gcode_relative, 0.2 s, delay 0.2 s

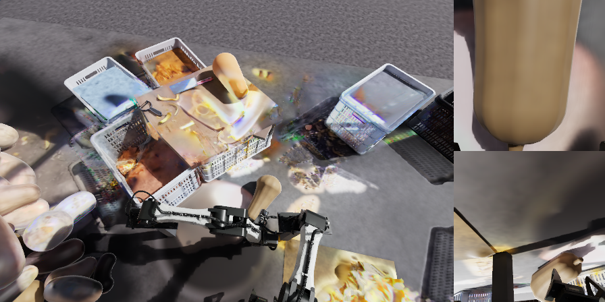R -267 -165 143, 57 -8 -82, 27 96 9, 93. L 56 -133 79, 59 -5 -81, -44 -85 -27, 94. Camera -193 -1 1268, 50 2 -87, 3 -100 0

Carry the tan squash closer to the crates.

T1 G91 G1 X0.7 Y0.0 Z-0.1 A0.1 B0.2 C0.0 S94.0
T2 G91 G1 X0.5 Y0.3 Z-0.8 A0.1 B-0.2 C-0.1 S94.0
